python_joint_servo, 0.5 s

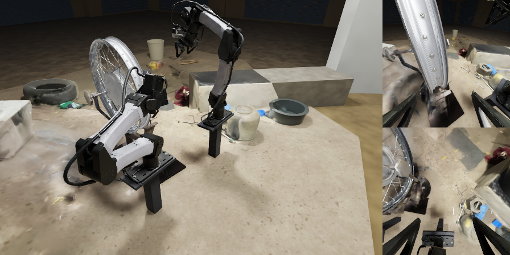R joints -12 77 98 -84 -6 -12, 275 -289 557, 48 2 -88, 4 -100 0, 92. L joints -80 14 29 -39 -39 -18, 139 103 474, 76 -57 -30, -59 -81 4, 92. Camera -580 714 904, 53 -66 -53, -78 -62 0
right.servo_j([-0.211, 1.342, 1.711, -1.463, -0.104, -0.209])
right.gripper.move(0.092)
left.servo_j([-1.388, 0.250, 0.510, -0.675, -0.689, -0.307])
left.gripper.move(0.092)

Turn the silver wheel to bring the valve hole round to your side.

left.servo_j([-1.766, 0.129, 0.279, -0.454, -1.057, -0.289])
